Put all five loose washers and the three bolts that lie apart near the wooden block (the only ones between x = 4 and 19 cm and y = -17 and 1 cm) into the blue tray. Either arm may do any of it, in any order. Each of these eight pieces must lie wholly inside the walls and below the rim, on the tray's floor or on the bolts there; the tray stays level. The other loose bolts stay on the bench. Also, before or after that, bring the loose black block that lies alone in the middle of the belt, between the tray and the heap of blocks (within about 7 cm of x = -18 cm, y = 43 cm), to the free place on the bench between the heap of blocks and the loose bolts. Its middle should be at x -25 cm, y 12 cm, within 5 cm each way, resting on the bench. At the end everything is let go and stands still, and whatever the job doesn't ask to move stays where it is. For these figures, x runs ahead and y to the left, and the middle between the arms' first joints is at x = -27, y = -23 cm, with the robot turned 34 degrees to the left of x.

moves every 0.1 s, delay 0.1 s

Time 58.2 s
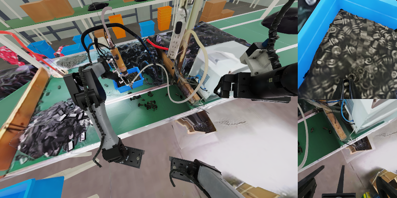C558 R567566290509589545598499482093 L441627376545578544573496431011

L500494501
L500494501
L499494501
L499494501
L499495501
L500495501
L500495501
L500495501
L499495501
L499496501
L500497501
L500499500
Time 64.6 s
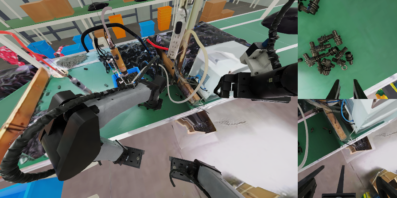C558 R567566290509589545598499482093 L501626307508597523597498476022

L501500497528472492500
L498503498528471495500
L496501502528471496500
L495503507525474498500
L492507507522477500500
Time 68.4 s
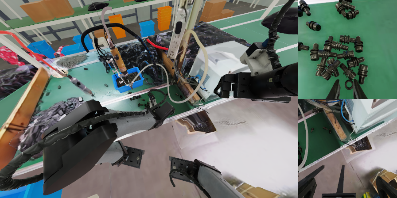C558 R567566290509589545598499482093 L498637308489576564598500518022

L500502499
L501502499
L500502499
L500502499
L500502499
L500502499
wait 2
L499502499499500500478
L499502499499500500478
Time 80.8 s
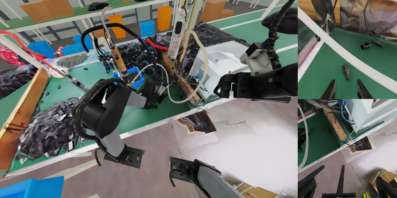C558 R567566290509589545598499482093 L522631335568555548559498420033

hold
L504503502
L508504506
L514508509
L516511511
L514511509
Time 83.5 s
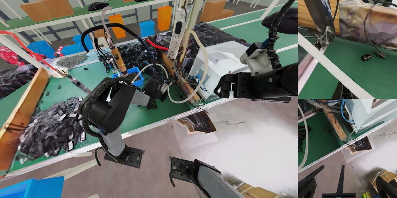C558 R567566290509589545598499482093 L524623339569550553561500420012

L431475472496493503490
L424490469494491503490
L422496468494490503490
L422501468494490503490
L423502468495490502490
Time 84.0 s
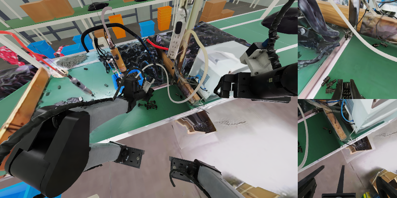C558 R567566290509589545598499482093 L493612332558551564574501433012

L424502470495491502490
L426503469495491501490
L429504472495492500490
L431505473495493499490
L435506485494495497490
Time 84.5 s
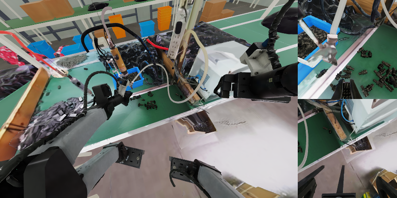C558 R567566290509589545598499482093 L457610326540553575588502452012

L438503497494496496490
L450496519496497497490
L460493530498498498490
L479490542496500501490
L490490550493500503490
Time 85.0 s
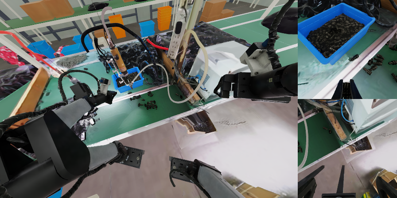C558 R567566290509589545598499482093 L433610335533556576592498461012

L501491551490505505490
L508496546487510505490
L508504537485515504490
L509510528483520504490
L513517520483524505490
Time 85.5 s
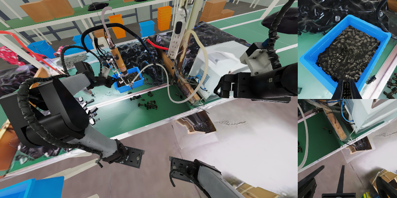C558 R567566290509589545598499482093 L433605360538564567586503448012

L517522515483526505490
L521531508484525504490
L521538505485524504490
L519542498488519503490
L515541497491514502490
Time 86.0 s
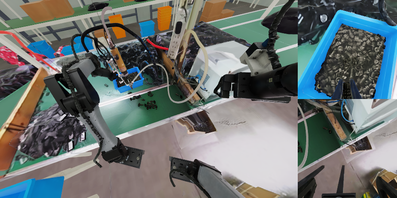C558 R567566290509589545598499482093 L438615372548574547567502426012

L512533490492508501490
L509523491494505500490
L506513492496503500490
L505509492496502499490
L504509492496502499490
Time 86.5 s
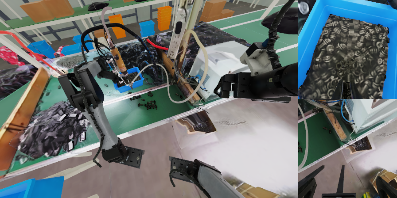C558 R567566290509589545598499482093 L440622372550576541563501422012

L504509491496502499490
L504509491495502498490
L504509491495501498490
L504508491495501498490
L504505492496501499490
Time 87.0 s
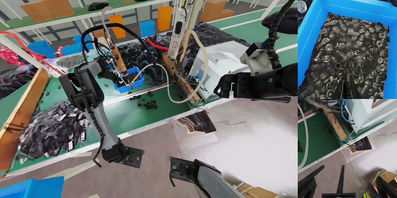C558 R567566290509589545598499482093 L440624371550577539562499422012

L503503494
L503502496
L502502497
L501501499
hold
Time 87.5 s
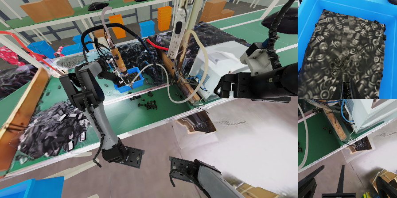C558 R567566290509589545598499482093 L441625369551578537561496421012

hold
hold
L499499501
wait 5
L499496502502500500533
L499492502502500500533
L497473500505499501525
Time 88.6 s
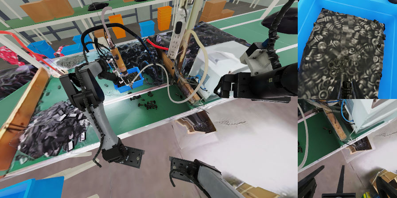C558 R567566290509589545598499482093 L441625369551578536561496421042

L495454499507499502500
L489439493509494502500
L484426488511489502500
L477429475513480501500
L471441465513471500500
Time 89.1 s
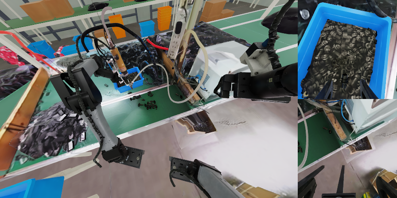C558 R567566290509589545598499482093 L440610366548575545566503425043

L473466446508465498500
L475480438505461497500
L480489433505467496500
L482492432507474495500
L495492443508487497500
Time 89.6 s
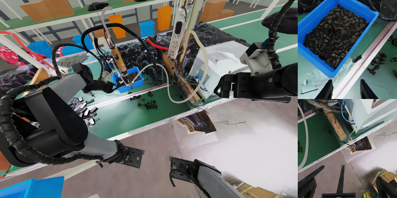C558 R567566290509589545598499482093 L434607335531574560590498456043

L511493450507497498500
L538492467507507499500
L557494474506513500500
L574496488504517500500
L581497499503518500500
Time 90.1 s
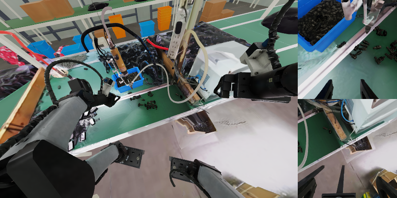C558 R567566290509589545598499482093 L450608319536571560586499450043

L579501509499515501500
L575506514497512502500
L571506517496509503500
L570502522497508504500
L570493529501508505500
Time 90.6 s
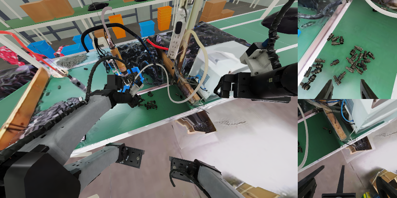C558 R567566290509589545598499482093 L485614318549578538567494426043

L572489533503509504500
L573492532503509504500
L574494530502510504500
L576498528502511503500
L576502525502512502500
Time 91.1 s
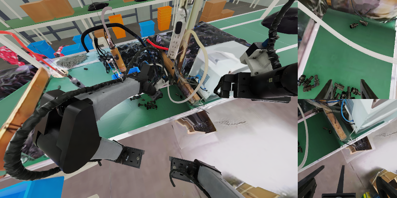C558 R567566290509589545598499482093 L518616326551582526550496413043

L572509521504512499500
L568514518506512496500
L553520511506511494500
L543521508506510492500
L531514507506508492500
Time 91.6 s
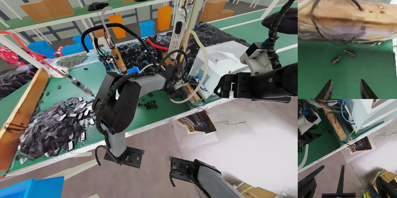C558 R567566290509589545598499482093 L542628329554583516534496406043

L525507507505507492500
L518498507505505493500
L513493507505503494500
L510489507504502495500
L509489506504502495500
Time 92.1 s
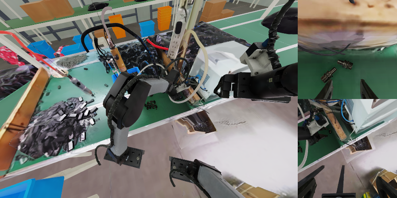C558 R567566290509589545598499482093 L546632329558580515530496405043

L508490505503502496500
L508490505503501496500
L507491505503501496500
L506492505503501497500
L504494504
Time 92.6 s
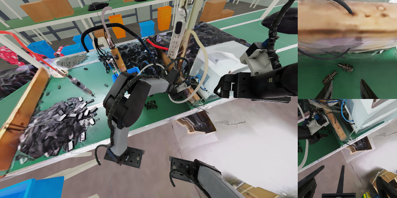C558 R567566290509589545598499482093 L547631330560578515529497404043

L502496502
hold
hold
hold
L508498505501500499500
L516496511503500498500
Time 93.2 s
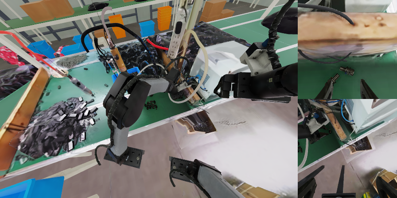C558 R567566290509589545598499482093 L548630331561577516528498404043

L519503513503500497500
L516515510
L504527502497498502500
L497531497495498504500
L496521497496498503500
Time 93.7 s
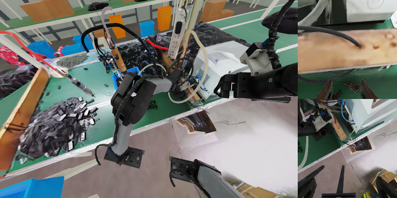C558 R567566290509589545598499482093 L554634333563576517526500403043

L497512498497498502500
L497509499498498502500
L497509499498498502500
L497508499498498502500
L497509499498498502500
L497508499498498502500
L497506499498498502500
